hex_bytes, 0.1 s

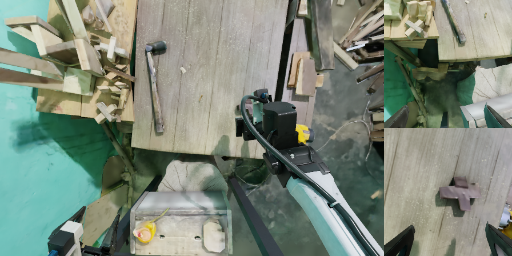R 173 555 7, -7 92 38, 99 2 15, 84. L -256 393 -244, 14 74 65, 98 0 -21, 87. Camera 500, -4 100 -5, 100 4 0

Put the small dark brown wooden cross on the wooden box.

82C82582D8037F27FA1258008008008008008000AD
